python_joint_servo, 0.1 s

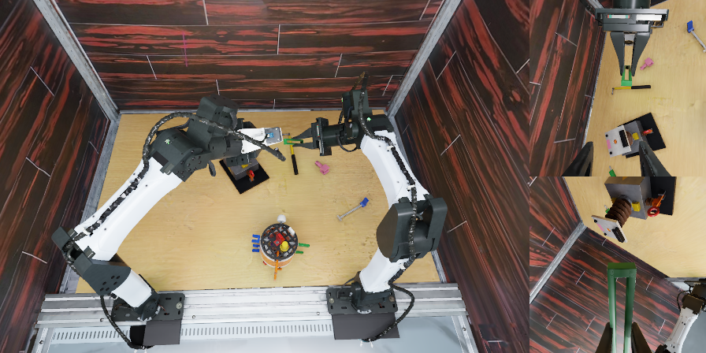R joints 7 100 93 -51 -54 91, 389 -124 271, 22 84 -50, -85 -9 -52, 15. L joints -43 94 108 -51 4 48, 328 -12 359, 53 -59 -61, -81 -16 -56, 41. Camera -108 -8 936, 50 -3 -86, -3 -100 1
right.servo_j([0.119, 1.739, 1.631, -0.898, -0.942, 1.589])
right.gripper.move(0.015)
left.servo_j([-0.747, 1.641, 1.888, -0.893, 0.066, 0.841])
left.gripper.move(0.041)

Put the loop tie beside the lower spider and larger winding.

right.servo_j([0.112, 1.708, 1.682, -0.880, -1.027, 1.560])
right.gripper.move(0.000)
left.servo_j([-0.776, 1.666, 1.932, -0.829, 0.081, 0.877])
left.gripper.move(0.042)
